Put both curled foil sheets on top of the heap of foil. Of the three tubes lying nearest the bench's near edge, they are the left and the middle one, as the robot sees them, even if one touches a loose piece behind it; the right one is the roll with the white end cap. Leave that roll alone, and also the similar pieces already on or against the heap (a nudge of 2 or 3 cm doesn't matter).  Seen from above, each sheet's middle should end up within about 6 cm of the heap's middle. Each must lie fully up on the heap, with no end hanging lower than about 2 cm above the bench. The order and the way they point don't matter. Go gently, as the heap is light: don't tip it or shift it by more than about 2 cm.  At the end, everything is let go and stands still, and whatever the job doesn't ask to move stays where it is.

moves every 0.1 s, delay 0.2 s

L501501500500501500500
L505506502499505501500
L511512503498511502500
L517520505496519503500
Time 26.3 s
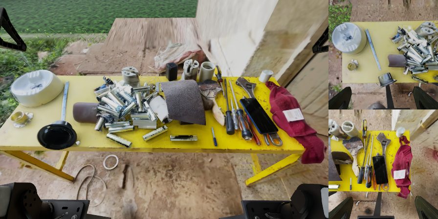C553 R587543323500588547600499500093 L410544325500588547600501498092

L524526507495527505500
L531531507495533505500
L537536505495539505500
L542540501495544504500
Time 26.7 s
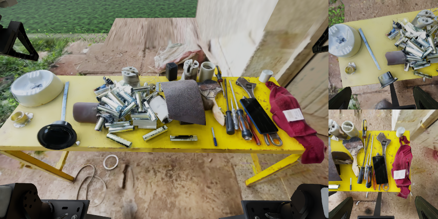C553 R587543323500588547600499500093 L414550326504591541598504481092

L545543497495548504500
L547545492496551503500
L548546487496553502500
L548546482497554501500
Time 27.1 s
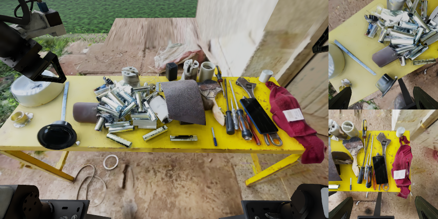C553 R587543323500588547600499500093 L426564326515594530581506442092

L547545477498555500500
L544544472498554498500
L540541469498552497500
L536538468498550496500
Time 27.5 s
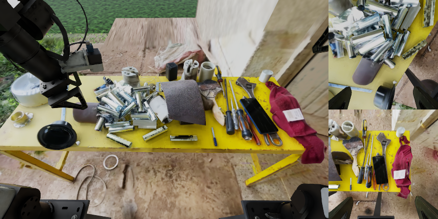C553 R587543323500588547600499500093 L440580321523596514540504408092

L533535467498546495500
L528531467499542494500
L524526469499537493500
L519521473498531493500
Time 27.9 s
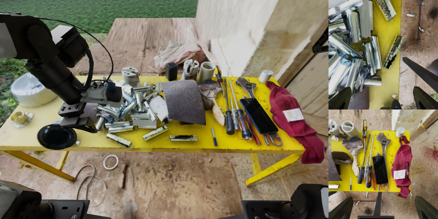C553 R587543323500588547600499500093 L450593311526596498492500400092

L515516478498525493500
L512510484499518494500
L509505490499511495500
L508502495499506495500
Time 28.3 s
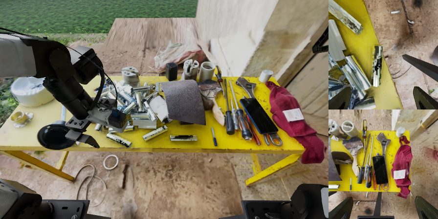C553 R587543323500588547600499500093 L454600304527596488463498407092

L507501496499504496500
L507501496499503496500
L506501496499502496500
L506501496499502496500
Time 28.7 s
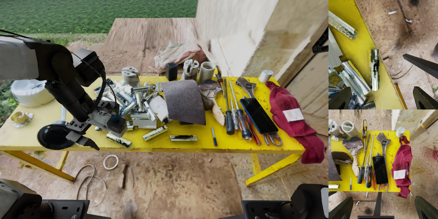C553 R587543323500588547600499500093 L455600303527595487458499409092

L506501496499502496500
L506500496499502496500
L506500496499502496500
L506500496499502496500
L506500496499502497500
L506500496499502497500
L506500496499502497500
L506500497499502497500
L506500497499502497500
L505500497499501497500
L504500497499501497500
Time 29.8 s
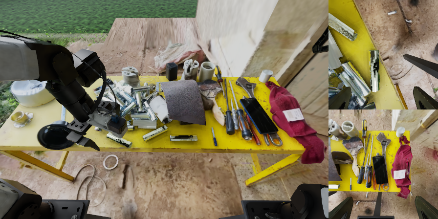C553 R587543323500588547600499500093 L456600303528595486457499410092

L504500497499501497500
L508511500499501497460
L512520502499501497460
L512524500498501498466
L510521497496500499485
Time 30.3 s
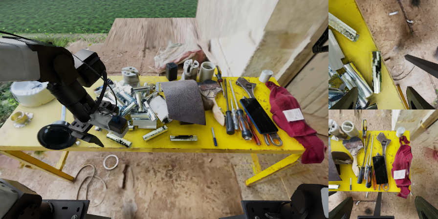C553 R587543323500588547600499500093 L457602304529595488457502410063

L508516497497500499493
L507514498497499498500
L505512497
L505511497498499498500
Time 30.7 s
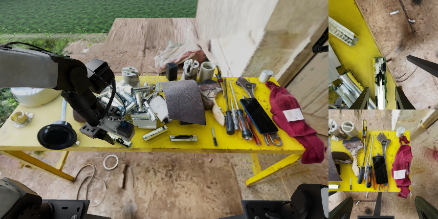C553 R587543323500588547600499500093 L459609305529595487456501410039

L505508497
L505508497
L505509498
L505509497497500499500
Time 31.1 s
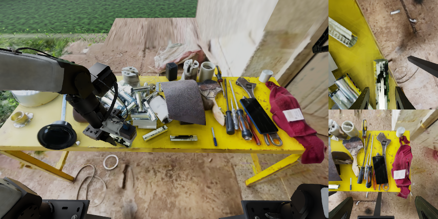C553 R587543323500588547600499500093 L460612305529595487456501410039

L504507496497500499500
L504504496
L503502497
L503502497
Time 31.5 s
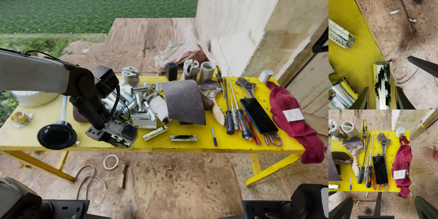C553 R587543323500588547600499500093 L460614306528595486456500410039

L503501497
L503501497
L503501497
L503501497
L503502497
L503502497
L502501498
L502500498
L502500498
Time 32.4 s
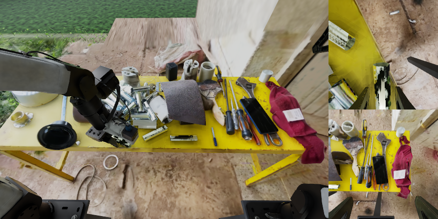C553 R587543323500588547600499500093 L461614305529595486456500410039

L502500499
L501500499
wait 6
L500501499500499500471
L500501500500499500471
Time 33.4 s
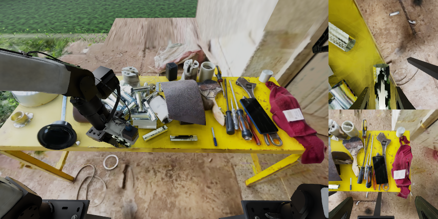C553 R587543323500588547600499500093 L461614305530594485456500410039

L500500500500500500486
L500500500500500500494
L500500500500500500494
L500500500500500500494
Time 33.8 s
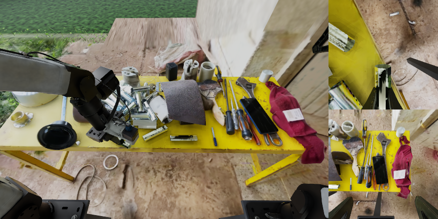C553 R587543323500588547600499500093 L461614305530594485456500410017

L499477500501501501504
L497453500501503501500
L498434514505504501500
L502426533511506499500
L499446543511507500500
L495467548510508501500
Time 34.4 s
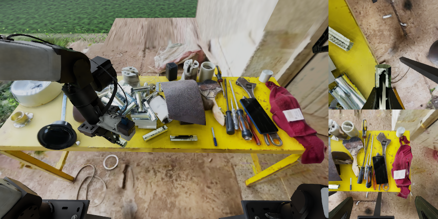C553 R587543323500588547600499500093 L460602303527594479455493411017

L491483550507508503500
L491492534505507504500
L492493536506507504500
L492492539505507504500
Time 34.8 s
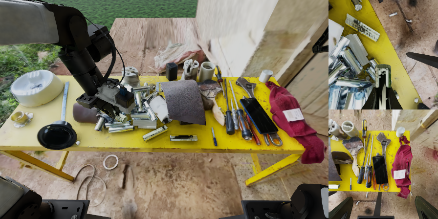C553 R587543323500588547600499500093 L460591316526595483450498413017

L491494549505507504500
L491496537505506504500
L491497536505506504500
L491497538505507504500
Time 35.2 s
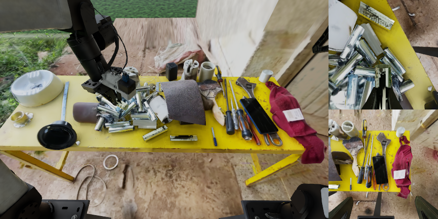C553 R587543323500588547600499500093 L460591328524596483446499416017

L490499544505507504500
L489500533504506504500
L491507521504505503500
L492511513504504503500
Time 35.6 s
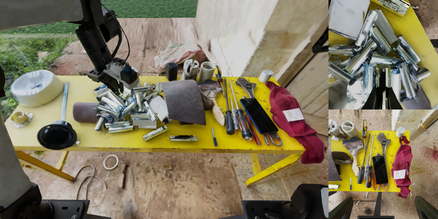C553 R587543323500588547600499500093 L459591339521596484442499418017

L493514510503503503500
L492516507501502503500
L491515504500502504500
L491513503500501503500
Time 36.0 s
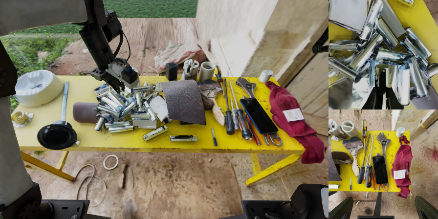C553 R587543323500588547600499500093 L459594343520597486440501420017

L492511503501501503500
L492512503500501503500
L492510502500501503500
L492510502
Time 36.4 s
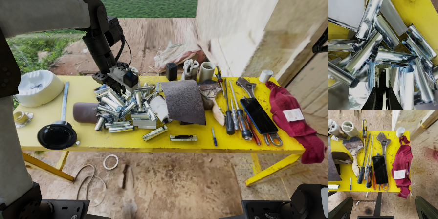C553 R587543323500588547600499500093 L459598343520597486439501420017

L492510502
L492508503
L492506503
L492505503
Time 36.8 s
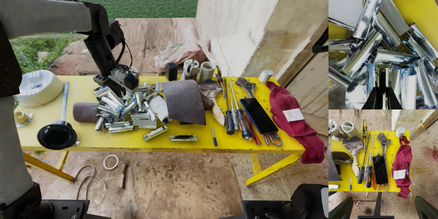C553 R587543323500588547600499500093 L459600343520597485439500421017

L492504503
L492504503
L492504503
L492503503
L492503503
L492503503
L492503503
L492504503
L494503502
L496502501
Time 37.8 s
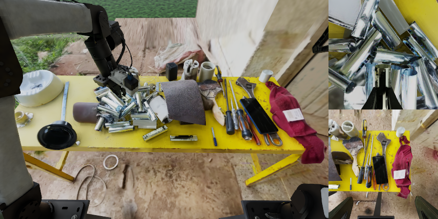C553 R587543323500588547600499500093 L458601343519597485439500421017

L498501501
L498501501
L498501501
L498501501
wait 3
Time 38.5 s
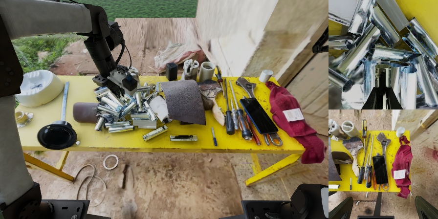C553 R587543323500588547600499500093 L457601344518597486439499421017

hold
hold
hold
L500500500500500500515
L500500500500500500515
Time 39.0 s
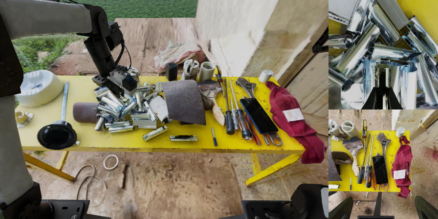C553 R587543323500588547600499500093 L457601344517597486439499421017

L500500500500500500509
hold
hold
hold
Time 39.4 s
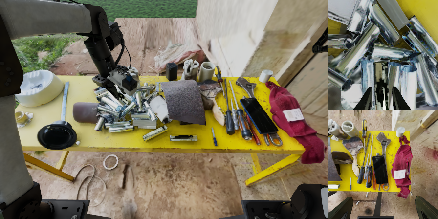C553 R587543323500588547600499500093 L457601344517597486439499421031

L503479499506500497500
L505458498512500494500
L510455492512493493500
L515455488510486492500
L520470480504480492500
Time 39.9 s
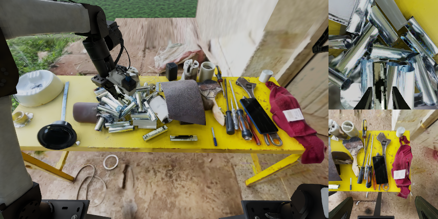C553 R587543323500588547600499500093 L456599343518598489439502421031

L525483473499477492500
L528488469497475492500
L529486469497473492500
L528484470497472492506
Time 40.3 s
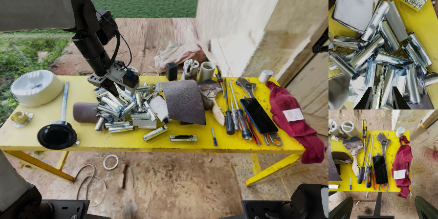C553 R587543323500588547600499500093 L460593338523597498453510412031

L527484470497472492506
L527485470497471492505
L526486470497471492500
L526487470496471492500
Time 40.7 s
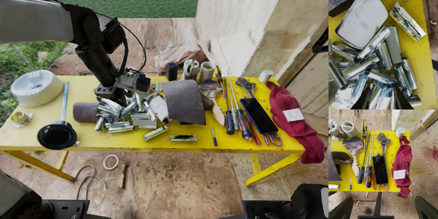C553 R587543323500588547600499500093 L468593328528596503479509403037

L524488470496471492500
L522489472496471493500
L521489472497470493500
L518490476497470493500
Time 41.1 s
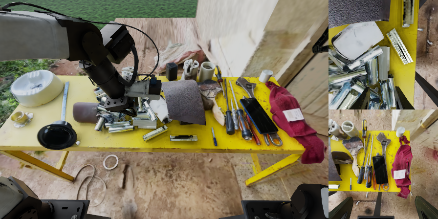C553 R587543323500588547600499500093 L475593320532595506501507400037

L516491478497470494500
L511500484498473495505
L508506489499477495505
L504509492499481496500
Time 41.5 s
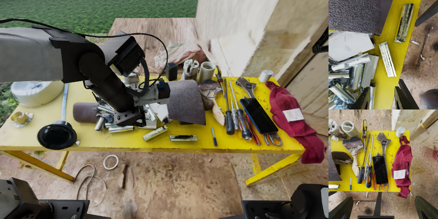C553 R587543323500588547600499500093 L482593312534593512526503403039

L504506493500485497500
L505502494501488497500
L504499497502492497500
L502498499502494497500
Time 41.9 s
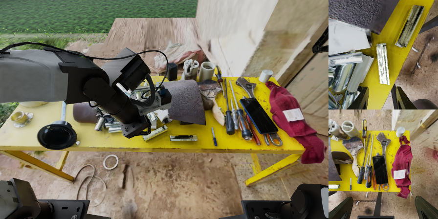C553 R587543323500588547600499500093 L483600309533593515542500409042

L502498500502496497500
L502498499502498498500
L502498499502499498500
L503499499
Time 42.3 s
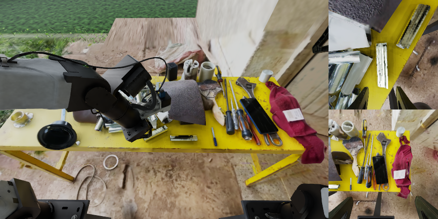C553 R587543323500588547600499500093 L483602308533593517546500411042

L503497499
L502496499
L503495499
L503495499
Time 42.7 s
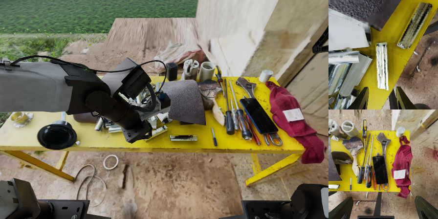C553 R587543323500588547600499500093 L483603308534593517546500411042

L503495500
L503495500
L503495499
L503495499
L503495499
L503495499
L503495499
L502495500
L501495500
L501495501
L501495500
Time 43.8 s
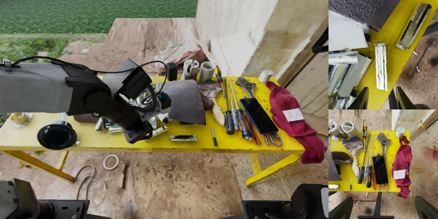C553 R587543323500588547600499500093 L484603308534592518546500411042

L504505502501498499494
L507513504501498499494
L506519503500497500500
L502519500499498502500
L501517500499498502500
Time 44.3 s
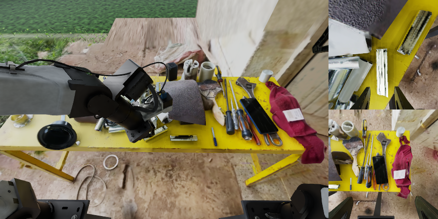C553 R587543323500588547600499500093 L486605309536591520548501412037

L502513501
L502514501
L501514500
L501511500
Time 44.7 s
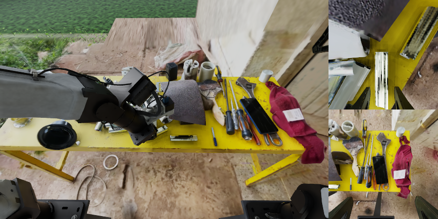C553 R587543323500588547600499500093 L487609310536591521549501413037

L500510500
L501510500
L501511500
L500509499
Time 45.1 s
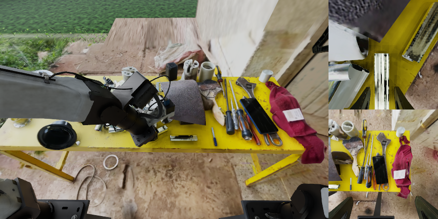C553 R587543323500588547600499500093 L488612310535591521549501413037

L499506499
L500504499
L500503499
L500503499
